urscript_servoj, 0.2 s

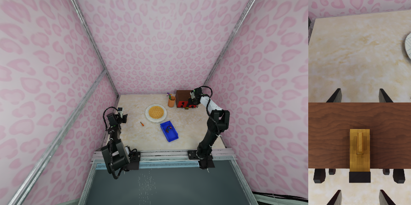R joints -2 108 90 -43 0 -1, 472 -323 143, 48 -2 -88, -3 -100 0, 45. L joints 26 66 30 3 32 18, 334 368 151, 86 -16 -48, -17 -99 1, 42. Camera -134 87 887, 64 -1 -77, -2 -100 -1
servoj([-0.0389, 1.8783, 1.5747, -0.7504, -0.0036, -0.0144]) # right
rq_move(132) # right
servoj([0.4531, 1.1603, 0.5197, 0.0573, 0.5588, 0.3094]) # left
rq_move(140) # left

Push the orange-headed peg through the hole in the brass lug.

servoj([-0.0383, 1.8721, 1.5747, -0.7462, -0.0046, -0.0140]) # right
rq_move(131) # right
rq_move(138) # left
